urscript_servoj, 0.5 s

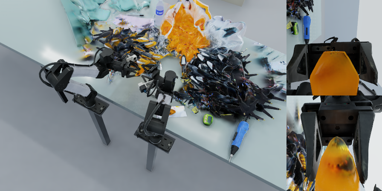R joints 12 67 24 39 -68 -91, 234 -18 229, 16 99 -3, 5 2 100, 83. L joints -18 61 20 40 61 -90, 213 7 234, 20 -98 -1, 2 0 100, 44. Camera -410 -376 1157, 46 26 -85, 50 -87 1
servoj([0.2163, 1.1763, 0.4141, 0.6760, -1.1835, -1.5951]) # right
rq_move(24) # right
servoj([-0.3105, 1.0609, 0.3419, 0.6941, 1.0614, -1.5676]) # left
rq_move(133) # left

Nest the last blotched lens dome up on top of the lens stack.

servoj([0.2390, 1.1772, 0.4240, 0.6825, -1.1454, -1.5952]) # right
rq_move(21) # right
rq_move(150) # left
